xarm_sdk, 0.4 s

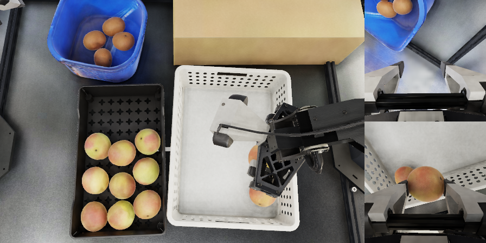R -33 -172 123, 0 -1 -100, 92 -40 1, 50. L 246 324 182, 43 -25 -87, -34 85 -41, 61. Camera -127 -1 691, 28 -3 -96, -1 -100 2
right.set_servo_cartesian([-33.5, -171.9, 122.7, 179.7, 0.4, 66.7])
right.set_gripper_position(700)
left.set_servo_cartesian([245.5, 324.3, 182.4, -154.5, 16.4, -150.4])
left.set_gripper_position(848)

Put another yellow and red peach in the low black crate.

right.set_servo_cartesian([-31.5, -167.2, 125.9, 180.0, -0.1, 66.7])
right.set_gripper_position(606)
left.set_servo_cartesian([245.4, 324.3, 182.6, -154.5, 16.4, -150.4])
left.set_gripper_position(844)
